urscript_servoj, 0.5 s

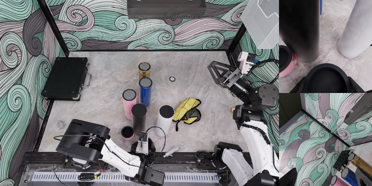R joints -10 46 30 39 -57 75, 254 -215 383, 65 73 24, 56 -24 -79, 94. L joints -106 101 44 -37 -57 -100, 68 29 56, 82 -19 -54, -19 -98 7, 63. Camera -176 46 858, 55 1 -83, 1 -100 -1
servoj([-0.1744, 0.7972, 0.5180, 0.6893, -0.9996, 1.3073]) # right
rq_move(12) # right
servoj([-1.8528, 1.7638, 0.7688, -0.6412, -1.0012, -1.7412]) # left
rq_move(93) # left

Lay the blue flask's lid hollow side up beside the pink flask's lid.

servoj([-0.1965, 0.8267, 0.5780, 0.6395, -1.0392, 1.3835]) # right
rq_move(11) # right
servoj([-1.8224, 1.8347, 0.7002, -0.5502, -1.0573, -1.6958]) # left
rq_move(133) # left
